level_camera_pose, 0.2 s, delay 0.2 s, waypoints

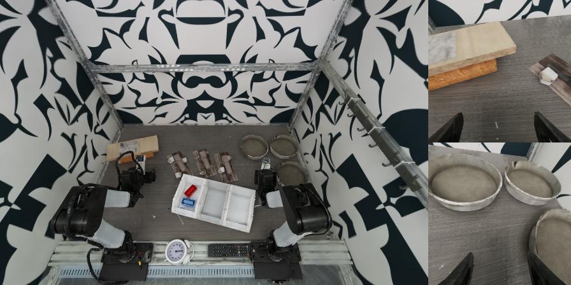R 267 837 481, 29 48 83, 96 -19 -22, 60. L -355 828 495, 0 47 88, 100 6 -3, 80. Camera 897, 0 78 63, 100 0 0
R567709370529548583596481478060 L411707374500547588600506497080

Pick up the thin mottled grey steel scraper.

R542692378515553584598484493059 L400702374496558582580550468080
